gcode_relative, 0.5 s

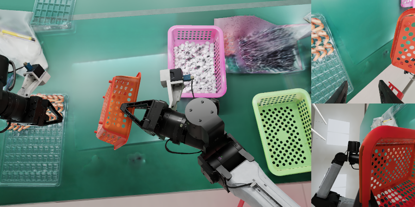R 316 34 282, 38 91 -18, 7 -22 -97, 8. L 339 237 130, 1 -56 -83, -19 -81 55, 50. Camera 52 -31 1037, 34 1 -94, 2 -100 0

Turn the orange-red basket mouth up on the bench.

T1 G91 G1 X-11.5 Y-14.8 Z-8.4 A-25.0 B-1.7 C3.9 S2.1
T2 G91 G1 X-0.2 Y-0.2 Z-0.8 A0.0 B0.1 C-0.3 S50.0
